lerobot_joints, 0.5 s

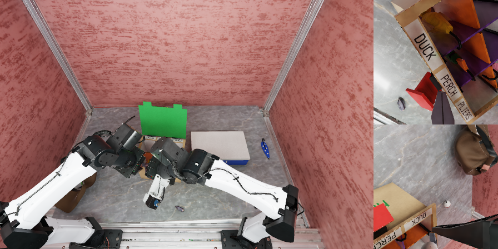R joints 63 85 89 -49 -9 -104, 162 70 275, 18 67 -72, 8 72 69, 9. L joints -40 76 83 -73 -1 -97, 217 113 241, 31 -27 -91, 76 -51 40, 22. Camera -117 -56 892, 63 0 -77, 0 -100 1
{"right_j1.pos": 62.7, "right_j2.pos": 85.4, "right_j3.pos": 88.6, "right_j4.pos": -49.1, "right_j5.pos": -8.7, "right_j6.pos": -104.1, "right_grip.pos": 10, "left_j1.pos": -40.2, "left_j2.pos": 75.8, "left_j3.pos": 83.4, "left_j4.pos": -73.1, "left_j5.pos": -0.5, "left_j6.pos": -97.1, "left_grip.pos": 25}

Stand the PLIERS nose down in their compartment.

{"right_j1.pos": 62.5, "right_j2.pos": 85.8, "right_j3.pos": 89.5, "right_j4.pos": -50.3, "right_j5.pos": -9.2, "right_j6.pos": -103.5, "right_grip.pos": 0, "left_j1.pos": -32.8, "left_j2.pos": 69.2, "left_j3.pos": 85.9, "left_j4.pos": -74.9, "left_j5.pos": 3.9, "left_j6.pos": -76.8, "left_grip.pos": 47}
